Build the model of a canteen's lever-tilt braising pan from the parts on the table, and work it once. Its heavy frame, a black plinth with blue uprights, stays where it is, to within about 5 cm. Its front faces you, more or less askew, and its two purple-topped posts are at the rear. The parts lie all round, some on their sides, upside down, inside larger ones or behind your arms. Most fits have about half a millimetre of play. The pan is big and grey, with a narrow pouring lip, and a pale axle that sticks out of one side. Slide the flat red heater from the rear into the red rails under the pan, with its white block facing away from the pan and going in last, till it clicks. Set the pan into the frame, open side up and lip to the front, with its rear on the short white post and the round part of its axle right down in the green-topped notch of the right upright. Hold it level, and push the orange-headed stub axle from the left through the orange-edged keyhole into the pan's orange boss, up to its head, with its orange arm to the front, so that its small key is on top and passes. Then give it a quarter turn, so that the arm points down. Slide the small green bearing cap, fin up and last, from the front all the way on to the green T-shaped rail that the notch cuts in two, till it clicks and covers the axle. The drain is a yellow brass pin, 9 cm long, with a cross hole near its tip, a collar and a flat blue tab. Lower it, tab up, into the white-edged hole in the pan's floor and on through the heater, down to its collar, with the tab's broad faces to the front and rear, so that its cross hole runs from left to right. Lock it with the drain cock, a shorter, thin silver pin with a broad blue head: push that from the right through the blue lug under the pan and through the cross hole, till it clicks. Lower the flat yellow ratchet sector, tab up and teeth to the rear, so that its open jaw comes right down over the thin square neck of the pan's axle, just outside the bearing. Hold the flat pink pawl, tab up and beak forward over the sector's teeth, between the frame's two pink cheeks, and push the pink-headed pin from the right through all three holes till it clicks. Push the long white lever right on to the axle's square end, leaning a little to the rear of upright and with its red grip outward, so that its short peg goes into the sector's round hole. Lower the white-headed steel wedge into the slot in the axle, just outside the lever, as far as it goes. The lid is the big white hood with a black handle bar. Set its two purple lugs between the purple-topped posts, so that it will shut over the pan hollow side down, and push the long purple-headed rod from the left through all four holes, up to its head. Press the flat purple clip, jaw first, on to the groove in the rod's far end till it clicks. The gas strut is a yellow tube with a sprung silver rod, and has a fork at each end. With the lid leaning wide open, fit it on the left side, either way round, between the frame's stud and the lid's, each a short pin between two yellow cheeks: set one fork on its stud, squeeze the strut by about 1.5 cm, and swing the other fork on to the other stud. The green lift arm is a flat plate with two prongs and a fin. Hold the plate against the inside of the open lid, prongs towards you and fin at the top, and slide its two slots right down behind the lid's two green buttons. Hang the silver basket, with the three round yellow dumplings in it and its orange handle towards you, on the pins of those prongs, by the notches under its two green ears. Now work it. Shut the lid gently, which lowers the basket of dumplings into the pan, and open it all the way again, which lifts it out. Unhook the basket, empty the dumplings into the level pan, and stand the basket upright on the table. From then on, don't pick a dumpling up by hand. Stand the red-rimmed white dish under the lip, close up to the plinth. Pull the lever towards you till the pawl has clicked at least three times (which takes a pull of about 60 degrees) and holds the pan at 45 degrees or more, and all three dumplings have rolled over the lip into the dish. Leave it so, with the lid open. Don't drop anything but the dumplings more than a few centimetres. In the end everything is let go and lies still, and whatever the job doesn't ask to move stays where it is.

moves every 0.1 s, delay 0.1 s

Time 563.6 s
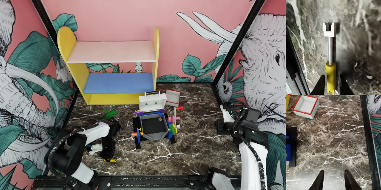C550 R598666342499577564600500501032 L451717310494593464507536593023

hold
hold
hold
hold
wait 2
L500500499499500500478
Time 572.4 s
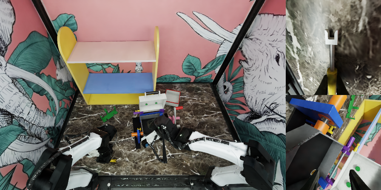C550 R511683347454562564445424535049 L450718309499599484507516598014

R491495501504497501500 L497492494497500501490
R492494501504498502500 L498489497
R493495500503498501500 L500488500499500501490
R493496500503499501500 L501487502
R495497500 L500487502501500500490
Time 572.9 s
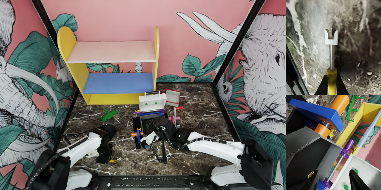C550 R510683347453560564444423531049 L450716309499599483508517598014

R497498500 L500487501
R499498501 L500487501
L500490500
L499493499
L499495498
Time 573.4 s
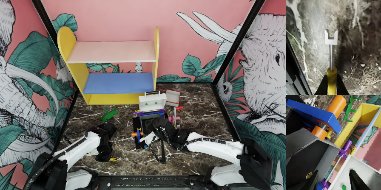C550 R509682347452559565444422529049 L450713310499599485508515599014

L499496499
L499496500
L500496500
L500496500
L500498500
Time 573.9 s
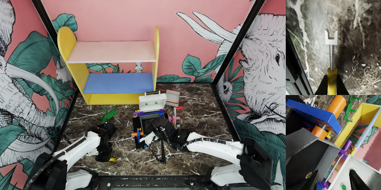C550 R509682347452559565444422529049 L450712309499599484508516598014

hold
hold
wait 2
L509495509504503492490
L518490518507505484490
L526485529512507478490
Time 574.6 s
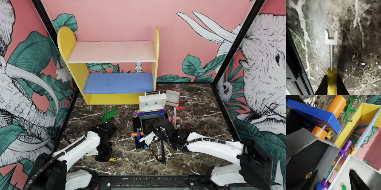C550 R509682347452559565444422529049 L451711310501599485508515599014

L530484536515509475490
L530483539517511475490
L529482540519512475490
L528479542521512476490
L527476543523512476490
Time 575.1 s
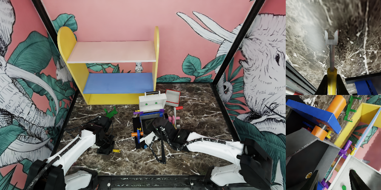C550 R509682347452559565444422529049 L458705322526597501518494598014

L527473544525513477490
L527471544526514478490
L528470543527515478490
L528469542528515478490
L529469540528516479490
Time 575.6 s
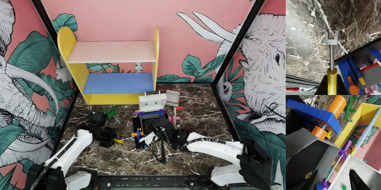C550 R509682347452559565444422529049 L465699332546587516525470592014

L530469537529517479490
L530471533527517480490
L528473529526517481490
L526474525526517482490
L525474521526517482490
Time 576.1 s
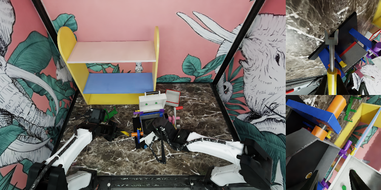C550 R509682347452559565444422529049 L473690342565571527530443576014

L524474518527518483490
L523475514527519483490
L521474512528519483490
L520473510529519484490
L519472507530519484490
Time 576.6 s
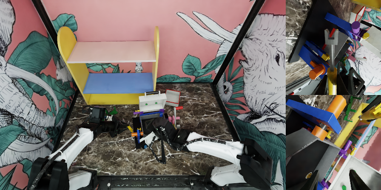C550 R509682347452559565444422529049 L481683347581552528531422555014

L519472505531519485490
L519476503530518486490
L519481502529517487490
L518487501526515489490
L518492498523513490490
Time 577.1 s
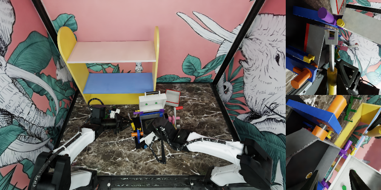C550 R509682347452559565444423529049 L487678349591533525526407527014

L517493497522512491490
L515493497521510492490
L515494496520510492490
L515495494519509492490
L514500492516509493490
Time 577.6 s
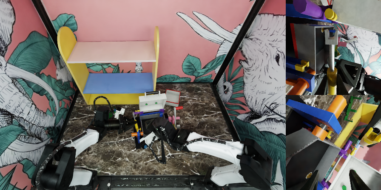C550 R509682347452559565444423529049 L492679348595525521523403512014

L513502492513508494490
L509499494512506494490
L505499498510505495490
L502498501509504495490
L501499503508504496490
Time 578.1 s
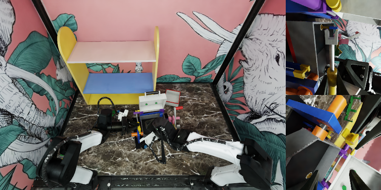C550 R509682347452559565444423529049 L495683347596522518521403507014

L501499503508504496490
L501498504508504496490
L501497505509504496490
L500494505509503496490
L500490504510503496490
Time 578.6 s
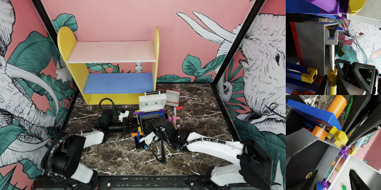C550 R509682347452559565444423529049 L495687348596523517522403510014

L500487504511503495490
L500487503511503495490
L500488503511503496490
L500489502510503496490
L500491502508503497490
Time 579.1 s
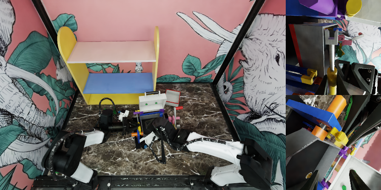C550 R509682347452559565444422529049 L495686349596521517520402507014

L501492502507502497490
L501494501506502498490
L501495501505501499490
L500497501
hold
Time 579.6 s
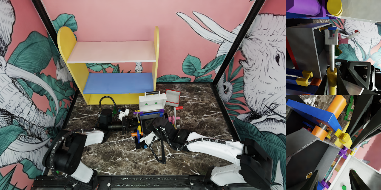C550 R509682347452559565444422529049 L496684349597518515518402500014

hold
hold
L500499503
L500499506
L500499507
L500502507
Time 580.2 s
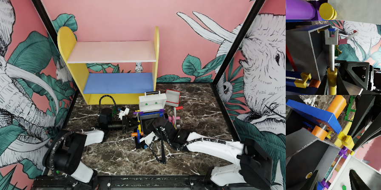C550 R509682347452559565444422529049 L496683350597517516517402498014

L500504504497500501490
L500505501496500501490
L500505499496500501490
L500505499497500501490
L500505499497500501490
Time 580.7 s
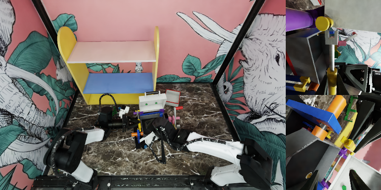C550 R509682347452559565444422529049 L496682352597517516518402498014

L500505499497500500490
L500504499
L500503499
hold
hold
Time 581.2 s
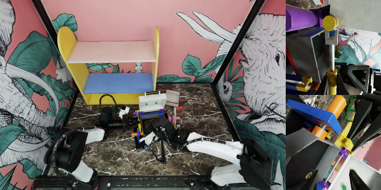C550 R509682347452559565444422529049 L496684352597518516518402499014

hold
L498500500
L497500501
L497500503
L498500505
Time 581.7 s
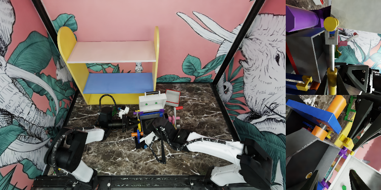C550 R509682347452559565444422529049 L495683352597517516517402500014

L498500505
L497499504
L496499503
L496499503
L495499504
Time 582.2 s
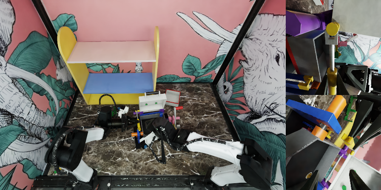C550 R509682347452559565444422529049 L494684353597517515517401501014

L494499505
L495500505
L495500505
L495500505502498501490
L495500505502498501490
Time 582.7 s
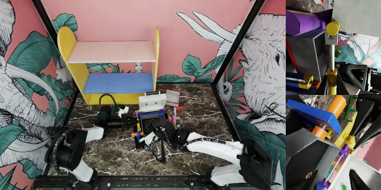C550 R509682347452559565444422529049 L494683352598517514517401501014

L495500505502498501490
L496499505502498501490
L496499505
L496499505
L497499505501497501490
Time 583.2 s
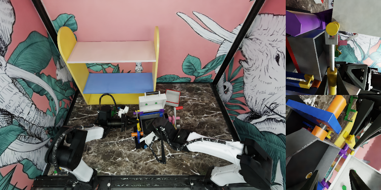C550 R509682347452559565444422529049 L494684352598517513517401501014

L497499505
L497499505
L497499505501497501490
L497499505
L497499504
L497499504
L497499504
L497499504
L497499504
L498499504
L498499504
L498499504
L498499504
L497499504
L496499504
L495499504
L494499504
L495499504
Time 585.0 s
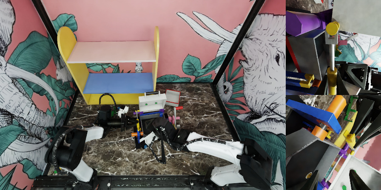C550 R509682347452559565444422529049 L494684352598517513517401501013

L495499504
L496499505
L496499504
L496499504
L496499504
L496499504
L496499504
L496499504
L496499504
L496499504
L497499504
L497499504
L499498505
L502498506
L502498506
L504498506
L507498506
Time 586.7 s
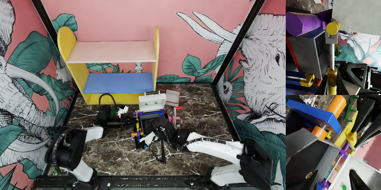C550 R509682347452559565444422529049 L493683352598517513517401500013

L508499506
L509499506
L510499505
L511500505
L510500504
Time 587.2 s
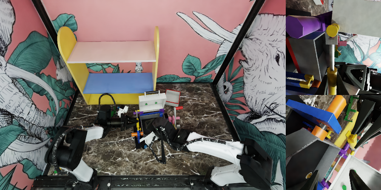C550 R509682347452559565444422529049 L493683353597517514517401502013

L510500503
L510500502
L510500502
L510500502
L508500502
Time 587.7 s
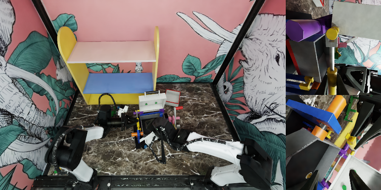C550 R509682347452559565444422529049 L494683354597518516518402501013

L506501500
L505500498
L505500496499503499490
L504500495499504499490
L504500495499504499490
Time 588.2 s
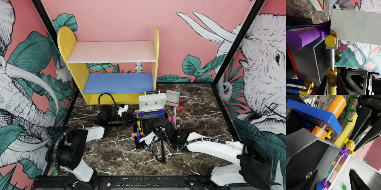C550 R509682347452559565444422529049 L494683356597518519518402500013

L504500494499504499490
L504500493499504499490
L504500493499504499490
L504500493499504499490
L501501498498504500490
L499502504497504501490
L497501510499504501490
L496501512500504501490
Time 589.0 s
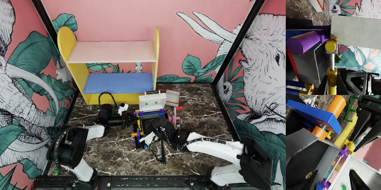C550 R509682347452559565444422529049 L494683359597518518519402501013

L497501507501503501490
L498501505504503501490
L498502504506502501490
L499502504511502502490
L500502503515502502490
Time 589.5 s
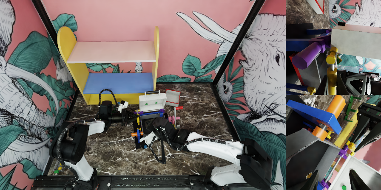C550 R509682347452559565444422529049 L493683362597519517519402498013

L500503502517501502490
L500503502518501502490
L500503501519501502490
L500504499519501503490
L500504498519500503490
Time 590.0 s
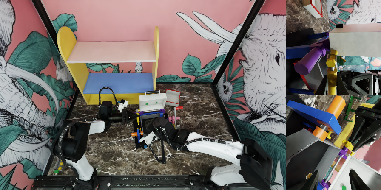C550 R509682347452559565444422529049 L493684363597519518522404484013

L500504498519500503490
L500505498518500502490
L500505498516500502490
L500505497515500502490
L500506497513500502490
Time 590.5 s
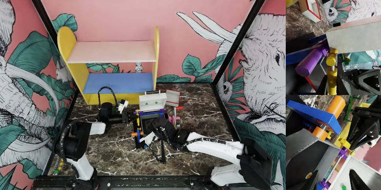C550 R509682347452559565444422529049 L493686363596518521524408469013

L500505497510500502490
L500503498508500502490
L500503497505500501490
L500502497504500501490
L500502497504500501490
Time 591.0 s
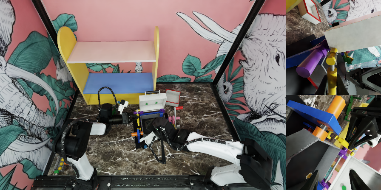C550 R509682347452559565444422529049 L493687363596517522525411463013

L500502497504500501490
L500502497504500501490
L500502497503500501490
L500501498
hold
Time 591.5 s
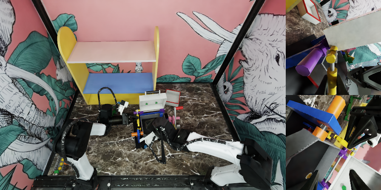C550 R509682347452559565444422529049 L493687362596517522525412460013

hold
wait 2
L500500498
L501501496499499499490
L501502494
L501502493
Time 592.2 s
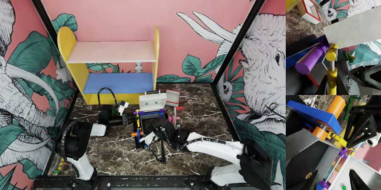C550 R509682347452559565444422529049 L494688361596517523526413458013

L501500496497499499490
L500499498497499499490
L500498499497499499490
L500498499497499499490
L500498499497499499490
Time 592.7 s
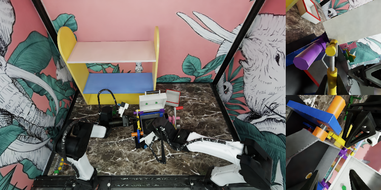C550 R509682347452559565444422529049 L494689360596517524526413458013

L500498499497499499490
hold
hold
hold
hold
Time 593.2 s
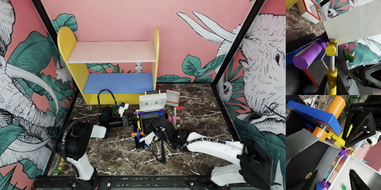C550 R509682347452559565444422529049 L494689360596516524525412460013

L500500498499498499490
L501501496498497499490
L501502495498498499490
L500502495499500500490
L498501497498502501490
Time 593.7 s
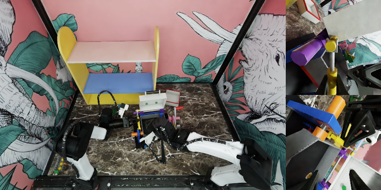C550 R509682347452559565444422529049 L494689359595516525525412460013

L496500498498503502490
L498500497498502501490
L500500497
L500500497
L500500497
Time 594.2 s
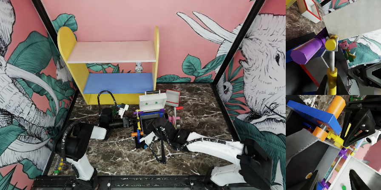C550 R509682347452559565444422529049 L494689359595517525526412460013

L500500497
L499500497
L500500497
L500500497
L499500497
L500500497
L499500497
L499500498
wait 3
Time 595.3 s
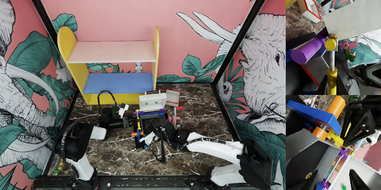C550 R509682347452559565444422529049 L494689359595517525527412460013

L500501497
L501501495
L501501494497501499490
L501501493496501499490
L500502493497501499490
L500503492
L500503492
L500503492
L500503492
L500503492
L500503492
L500503492
L500503493
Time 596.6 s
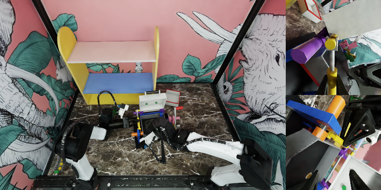C550 R509682347452559565444422529049 L494690358595517525527412460013

L500502493
L500502494
L500502494
L500502494
L500502493
L500502494
L500502494
L501502494
L501502494
L501502495
L501502495
L501502495
L501502495
L501502495
L501502495
L501502495
L501502495
L500503495499502500490
L499503495
L500502494498502500490
L501502493497502500490
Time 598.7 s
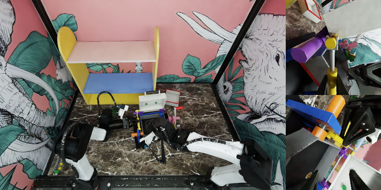C550 R509682347452559565444422529049 L494690358595517526527412460013

L501503492498502500490
L501504491498503500490
L501504492498503500490
L502504493498503500490
L502504493498503500490
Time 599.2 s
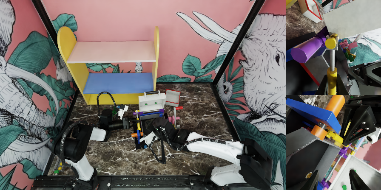C550 R509682347452559565444422529049 L494690357595517526527412460013

L502504493498503500490
L502504493498503500490
L502504493498503500490
L502504493498503500490
L502504493498503500490
L502504493498503500490
L502504493498503500490
L502504493498503500490
L502504493498503500490
L502504493498503500490
L501503495499502500490
L499501498499501500490
L498500500500500500490
L498499501
L499499501500500500514
L500499500500500500508
L500499500501500500506
L499497508507498502500
L499496512510497502500
L499496513511497502500
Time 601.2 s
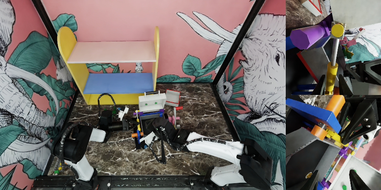C550 R509682347452559565444422529049 L494691354596518522524408469021

L499495513512497502500
L499495513511497502500
L499496511509497502500
L500497509507498501500
L500499506504499501500
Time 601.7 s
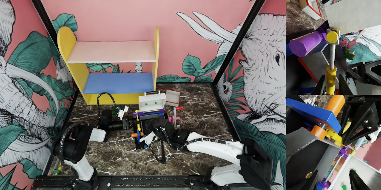C550 R509682347452559565444422529049 L494690356595518525526411462021

L500500503
hold
L500503499
L500503499
L500503499
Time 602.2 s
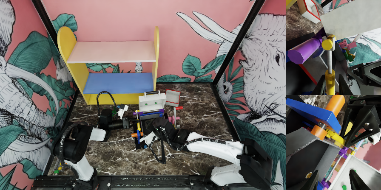C550 R509682347452559565444422529049 L494689357595517526527413459021

L500503499
L500502499
hold
hold
hold
hold
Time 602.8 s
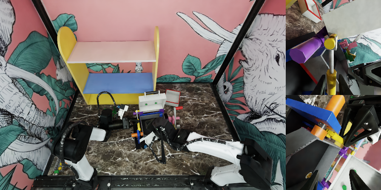C550 R509682347452559565444422529049 L494689357595518526527412460021

hold
hold
L489501493499502500500
L479501487498503500500
L467505491504502504500
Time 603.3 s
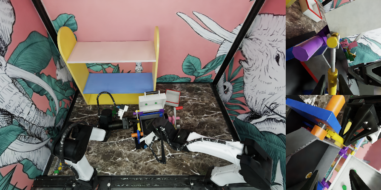C550 R509682347452559565444422529049 L491690357595518526527411463021

L461507494511501507500
L460512496516501510517
L461514499518501511517
L463512500519502512509
L464508501520502511500
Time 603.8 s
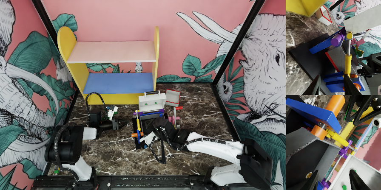C550 R509682347452559565444422529049 L475694359591524533538420454037

L465507498520503511500
L466507495519503510500
L467506493518503509500
L467505493518503509500
L467505492518503508500
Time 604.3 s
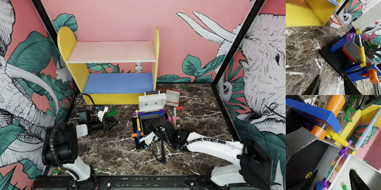C550 R509682347452559565444422529049 L459697362586529542551439439038

L467504491518502508500
L467503492520502509500
L467502493522502509500
L465503498523501510500
L464506500523500510500
